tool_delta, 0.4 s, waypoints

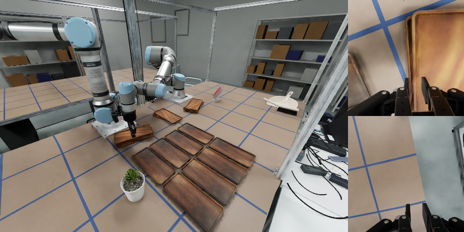R -902 246 627, 0 100 0, -57 0 82, 22. L -256 528 690, 0 100 0, -46 0 89, 22. Camera 592, 0 50 87, 100 0 0

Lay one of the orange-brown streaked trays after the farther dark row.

R479618497501501526501 L499501504500500500501
